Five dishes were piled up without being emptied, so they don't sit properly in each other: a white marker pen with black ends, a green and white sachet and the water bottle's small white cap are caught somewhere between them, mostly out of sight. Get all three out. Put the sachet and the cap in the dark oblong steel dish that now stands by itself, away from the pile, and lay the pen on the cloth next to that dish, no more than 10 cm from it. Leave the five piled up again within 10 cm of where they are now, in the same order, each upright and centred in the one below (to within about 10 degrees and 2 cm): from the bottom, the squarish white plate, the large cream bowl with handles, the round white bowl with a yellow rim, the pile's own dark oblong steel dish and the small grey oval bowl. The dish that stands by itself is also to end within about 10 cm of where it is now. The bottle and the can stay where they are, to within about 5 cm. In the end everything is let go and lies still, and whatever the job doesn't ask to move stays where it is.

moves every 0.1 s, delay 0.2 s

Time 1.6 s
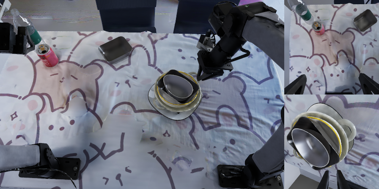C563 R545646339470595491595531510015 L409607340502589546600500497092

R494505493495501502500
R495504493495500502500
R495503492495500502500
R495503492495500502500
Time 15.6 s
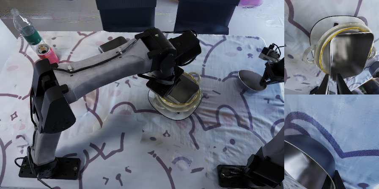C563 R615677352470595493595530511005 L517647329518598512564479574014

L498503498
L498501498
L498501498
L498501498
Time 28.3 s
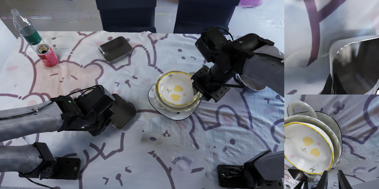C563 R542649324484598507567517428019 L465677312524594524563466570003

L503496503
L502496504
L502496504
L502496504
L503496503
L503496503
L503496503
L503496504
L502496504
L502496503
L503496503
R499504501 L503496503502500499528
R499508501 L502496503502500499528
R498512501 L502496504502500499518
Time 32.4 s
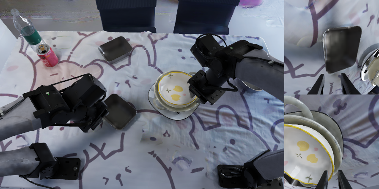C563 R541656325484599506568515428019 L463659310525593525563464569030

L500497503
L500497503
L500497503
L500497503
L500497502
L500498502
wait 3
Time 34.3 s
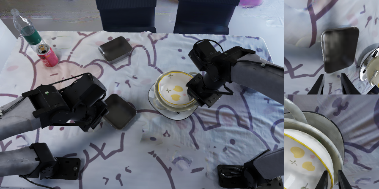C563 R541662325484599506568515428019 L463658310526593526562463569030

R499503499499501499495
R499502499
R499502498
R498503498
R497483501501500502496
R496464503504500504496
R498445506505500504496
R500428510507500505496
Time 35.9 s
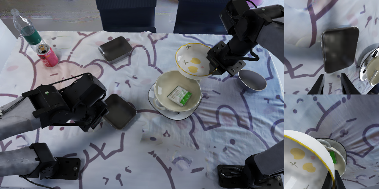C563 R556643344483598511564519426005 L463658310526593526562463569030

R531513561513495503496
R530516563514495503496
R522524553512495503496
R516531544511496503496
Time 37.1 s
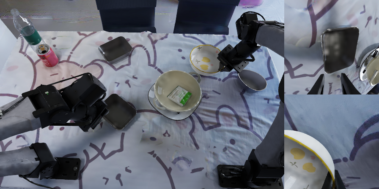C563 R575673366482597515568524430005 L463658310526593526562463569030

R501509502
R501504504
R502500507
R501500507
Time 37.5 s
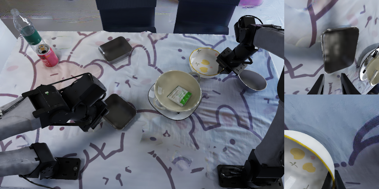C563 R576676365483598513568522430005 L463658310526593526562463569030

R501499507
R501500507
R501500507
R501500507
R501499507
R501499507
R501499507
R500499506
R500499506
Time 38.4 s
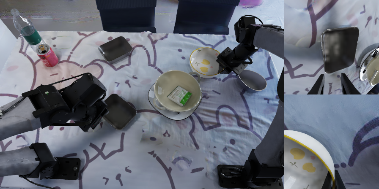C563 R576676365483598514568521430005 L463658310526593526562463569030

R500499506
R500499506
R500499506
R500499506
R500499505
R500499504
R500499504
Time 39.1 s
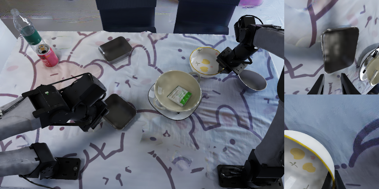C563 R576676366484598514568522430005 L463658310526593526562463569030

R500499504
R500499504
R500499504
R500499504
R500499504
R500499503
R500499503
R500499502
R500499502
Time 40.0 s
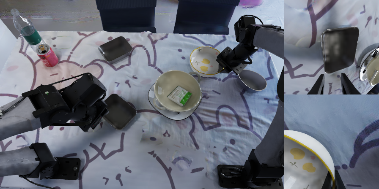C563 R576676366484598515567522429005 L463658310526593526562463569030

R500499502500500501526 L515492504502509503540
R500499502500500501526 L530483509504519506540
R500499501500500500519 L549475515507530508533
R499500498 L557472517510538510514
R499500496 L558477516511542513507
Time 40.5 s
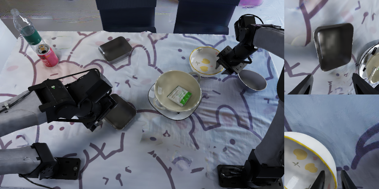C563 R576676368484597517567524430029 L471653313525594525572465560075

R500500495 L556482515511545515500
R501490494 L554490515511546516500
R503480492 L553496515511546516500
R504469490 L554507514511547517500
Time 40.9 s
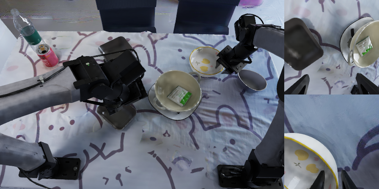C563 R576676368484597518567524430030 L493645320526593524592469522082

R504461487497499501500 L555515514511547517500
R504450485497499501500 L555526514511548517500
R504440485 L554533514511547516500
R502450485 L546535513510542514500
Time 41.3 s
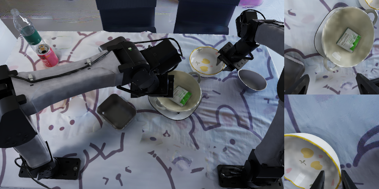C563 R576670369484597517567524429030 L513647327524594523596481478082

R501466482497498500500 L540535511509536512500
R500482479495498501500 L525530507506525509500
R500489481495498501500 L515527505504516506500
R500488485497498500500 L507523502502509503500
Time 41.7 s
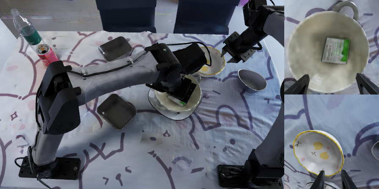C563 R577660370484597519567525430030 L526657331521595522583495445082

R501488487 L507519503501505501500
R501488487 L507516503501504500500
R500488487 L505516502501503501500
R501488487 L505514501
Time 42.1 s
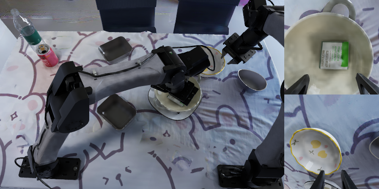C563 R577660369484597518567524429030 L527660332520595522580497440082

R501488487 L504513501
R500488487 L504513501
R500488487 L504513501
R501488487 L504513501
R501488487 L505513501
R501488487 L503512500
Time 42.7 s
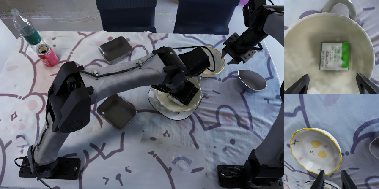C563 R577660369484597518567524429030 L527661332520595523580498440082

R500488487 L501509499
R500488487 L501505499
R501488489 L500505499
R501489490 L500505498
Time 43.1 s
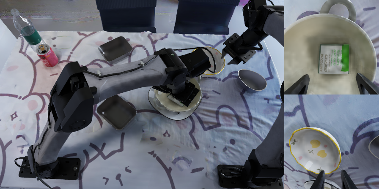C563 R577660368484597517567523429030 L528662333520595523579498439082

R501489491 L500505498
R501489491 L500505498
R501489491 L500505498
R501489491 L500505498
R501489491 L500505498
R501489491 L499505498
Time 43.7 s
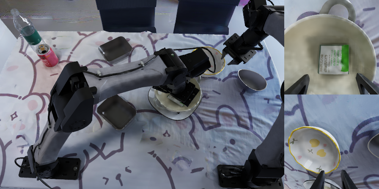C563 R577660368484597516567523429030 L528662333520595523579498439082

R501490492 L499505498
R501495495 L499504499
R500500497 L499503499
R500502498 L500502499
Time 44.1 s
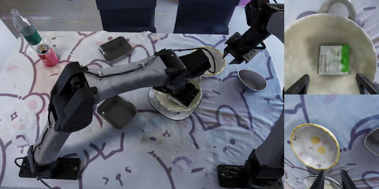C563 R577657366484597517568524430030 L528663332520595523579498439082

R500502499 L499502499
R500502499 L499502499
R500502500 L499502499
R500502500 L499502499
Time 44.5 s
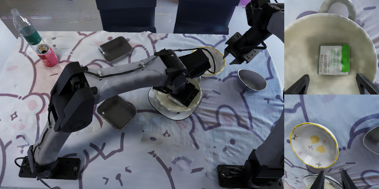C563 R577657366484597516568523430030 L528663332520595523579498439082

R500502500 L500506500
R500502500 L502509500
R500502500 L503511501
R500502500 L503512502500500499500
L503512502
L504511502501500499500
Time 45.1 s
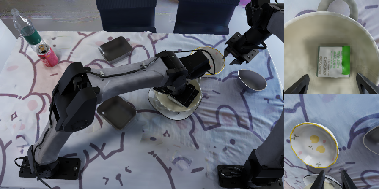C563 R577657366484597516568523430030 L529666333520595523579498439082

L505506502
L503503502
L502501501
hold
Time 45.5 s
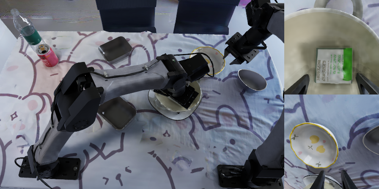C563 R577657366484597516568523430030 L529669333520595523579498439082

hold
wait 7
L501506501
L502512502
L502515502
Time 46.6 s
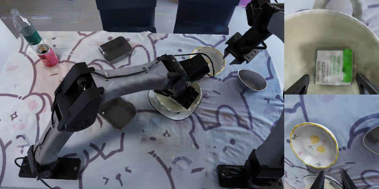C563 R577657366483597516568523430030 L530669333520595523579498439082

L502515501500500501500
L501512501500500501500
L499514500499500502500
L499515500499500503500
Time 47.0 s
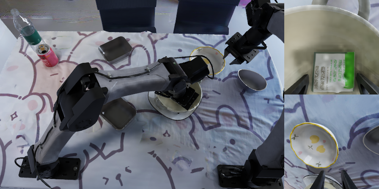C563 R577657366483597516568523430030 L531672334521595524579498439082

L497516499498500504500
L497516499498500504482
L497516498498500504482
L496515498498500504491
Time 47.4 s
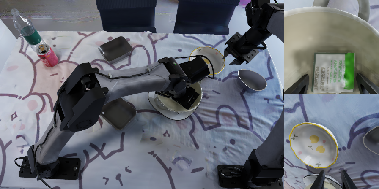C563 R577657366483597516568523430030 L531672334521595525579498439078

L496515497497500504494
L496515497497500504494
L496515497497500504494
L496494497498500502504
L497472497499500500500
R491498486501501502500 L497455496
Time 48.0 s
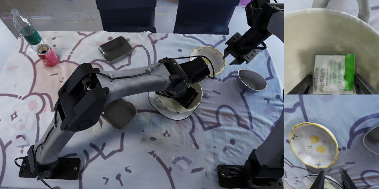C563 R577657366483597516568523430030 L531672335521594525579498439071

R482496471502502503500 L498440496
R470493453504503505500 L487434508499494499500
R462483446508504506500 L471436517499487500500
R457476447512504507500 L449455529497478503500
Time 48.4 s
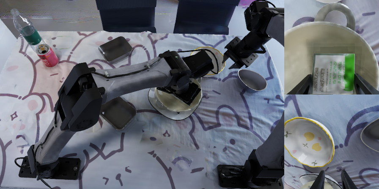C563 R575660357482598511567520429030 L533661335522594526579498439071

R457478449513505508500 L432468540497470504500
R459484448512507508500 L426470548498466503500
R459488447510508508500 L427466549501465501500
R460489449509508509500 L432471548502465499500
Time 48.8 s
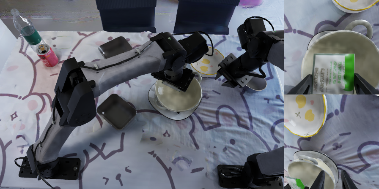C563 R562654337477595519566530431030 L519656346512596526590501457071

R463490451509509508500 L437477547502466499500
R470501465507509507500 L437483546502466499500
R476513479506510505500 L436486546502465499500
R486520498505510503500 L438492547502465499500
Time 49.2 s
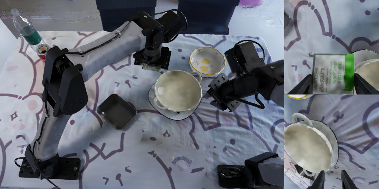C563 R548651318468592525563540433030 L501654363502595530599502489071

R492520509505509502500 L439498547502466500500
R495513515507507502500 L440509546501466501500
R496512514506505501500 L440517543500467501500
R497509510505504500500 L443519539500469501500
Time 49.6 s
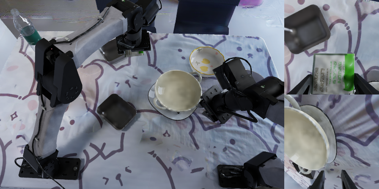C563 R545657316468591526558541430030 L483655380493595532598500522071

R499506507505503500500 L447517536500471501500
R500504505505503500500 L462520528501477500500
R501504504504503500500 L474526519501483500500
R501504503504503500500 L485529507501490500500
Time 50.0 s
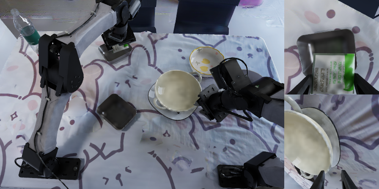C563 R544658317468591527558542430030 L469663391484595529589501545071

R501504502504503500500 L492531503501494500500
R501504502504502499500 L495526502502495500500
R501503502504502499500 L497514506504496499500
R501503502504502499500 L497509507504496499500
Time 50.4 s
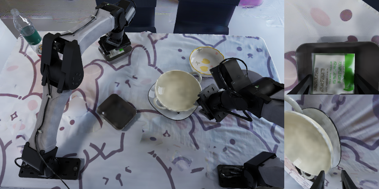C563 R544658318468591528557542429030 L464676393480595524585504553071

R502503503504502500500 L497508506503497499500
R502503503504502500500 L499504503
R502503502504502500500 L500502500501499501500
R501503502503502500500
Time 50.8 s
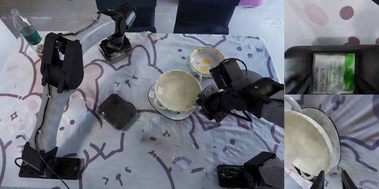C563 R544658318468591528557542430030 L464679394482594527585501553071

R501503502503502500500 L499500498
R502503502503503500500 L498501498
R501503502503502500500 L497501498
R502503502503502500500 L496501498
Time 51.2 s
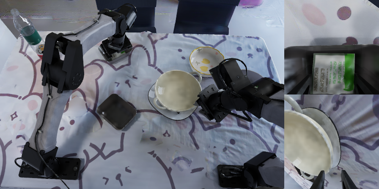C563 R544658318468591528557542430030 L465679394482594528585501553071

R502503502504502500500 L496501498
R501503502503502500500 L496500498
R501503502503502500500 L496501498
R501503502503502500500 L496501498
R501503502503502500500 L496501498
R501503502503502500500 L496501498
R501503502503502500500 L496501498
R501503502503502500500 L496501498
R502502502503502500500 L496501498
R501500502503502500500 L497501498
R500498503503501500500 L497501498
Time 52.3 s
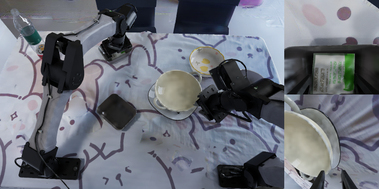C563 R544660318469591528557542429030 L465679395481594528585501553071

R500497502503501500500 L498501498
R500497501 L498500498
R500497501 L499500499
R500497500
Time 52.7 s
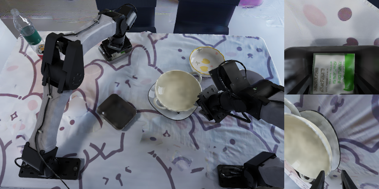C563 R544660318469590529556542429030 L465679395481594528584501554071

R500497500
R500497500
R500497500
R500497500
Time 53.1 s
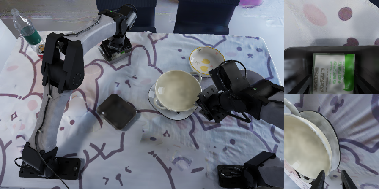C563 R544660318469590530556542429030 L465679394481594528584501554071

R500498500
hold
hold
hold
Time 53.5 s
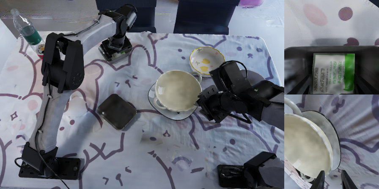C563 R544659318469590531556544430030 L465679394481594528584501554071

hold
hold
hold
hold
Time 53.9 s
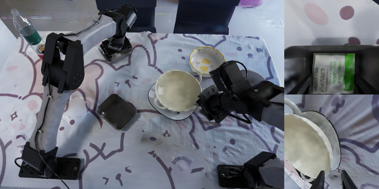C563 R544659318469590531556544430030 L465679394480594527584502554071

L500498501
R497507503 L500498501501500499514
R494514506499501501500 L500499501501500499511
R492521508 L500498501500500499507
R490524510 L500498501
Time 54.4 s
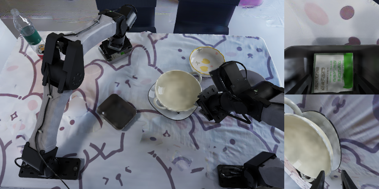C563 R544660318469589532556545430030 L465679394480594527584502554083

R491521510 L500485501
R491516510499501501500 L500472501
R494512508 L500459501
R496511504 L499454498500500499500
